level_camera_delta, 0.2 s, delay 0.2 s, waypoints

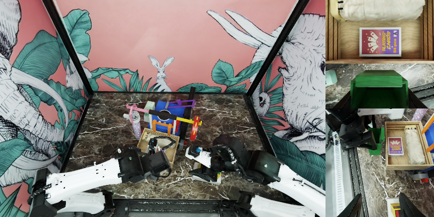R 121 641 239, -69 69 20, 28 0 96, 54. L -51 719 266, 11 89 45, 96 2 -27, 64. Camera 888, 0 77 63, 100 -1 0

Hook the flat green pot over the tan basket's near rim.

R501500501500499500501 L502510511500500499490
